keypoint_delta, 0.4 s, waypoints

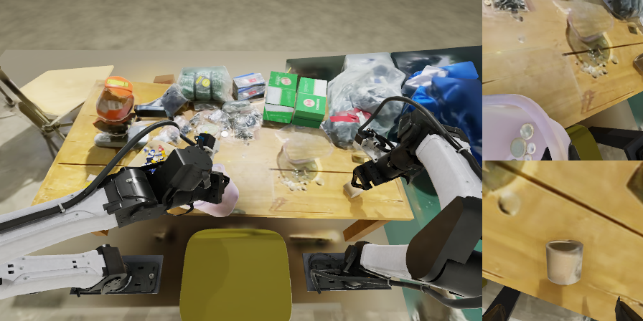R 370 604 324, -8 98 18, 92 0 40, 80. L -35 533 276, 53 67 51, 85 -40 -36, 10. Camera 714, 1 85 53, 100 -2 0

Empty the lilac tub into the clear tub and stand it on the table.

R502502500503499503494500501 L424486568515480501538485481
